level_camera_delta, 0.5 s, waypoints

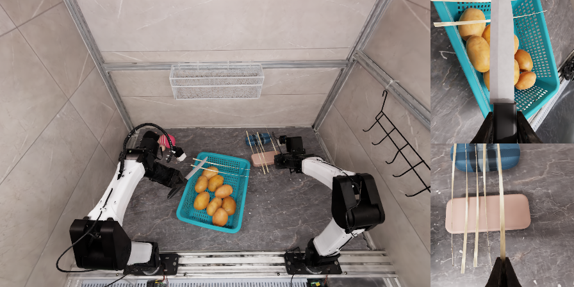R 308 784 559, -6 80 60, 99 0 11, 4. L -140 678 382, 59 80 11, 72 -46 -52, 24. Camera 883, -1 76 65, 100 1 0

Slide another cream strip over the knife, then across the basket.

R437413446500478499496 L500500500500500500476
